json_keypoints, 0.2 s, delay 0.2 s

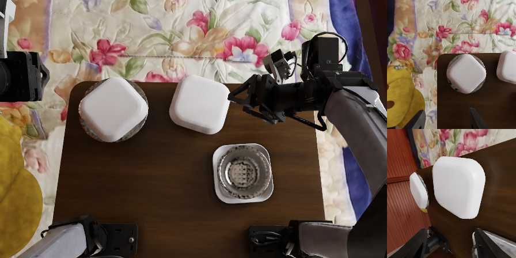R 304 -104 126, 17 72 -67, -17 -65 -74, 61. L 272 273 317, 47 0 -88, 0 -100 -1, 53. Camera 64 7 747, 27 -1 -96, 1 -100 1
{"right": {"points": [283.4, -190.4, 206.5, 310.6, -77.2, 156.5, 297.2, -129.9, 96.1]}, "left": {"points": [215.2, 272.1, 422.8, 271.7, 235.9, 316.8, 271.8, 309.3, 317.2]}}

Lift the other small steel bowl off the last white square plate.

{"right": {"points": [280.4, -201.5, 207.1, 287.7, -98.6, 139.7, 286.4, -139.1, 101.0]}, "left": {"points": [214.9, 271.9, 422.9, 271.5, 235.1, 316.9, 271.6, 309.5, 317.3]}}
